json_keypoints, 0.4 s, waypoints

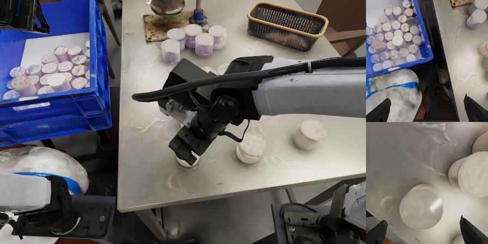R 168 12 89, 18 26 -95, 83 -56 1, 91. L 276 343 313, 51 1 -86, -1 -100 -2, 92. Camera -95 9 565, 55 5 -83, 5 -100 -3
{"right": {"points": [146.2, -19.6, 203.1, 122.4, 43.1, 89.1, 214.2, -19.5, 89.7]}, "left": {"points": [215.6, 341.7, 416.5, 275.8, 287.0, 312.0, 277.0, 398.7, 314.0]}}

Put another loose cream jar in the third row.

{"right": {"points": [146.7, -13.0, 147.6, 122.1, 48.2, 32.8, 214.4, -14.6, 33.8]}, "left": {"points": [215.6, 341.7, 416.7, 275.8, 286.9, 312.3, 277.0, 398.7, 314.2]}}
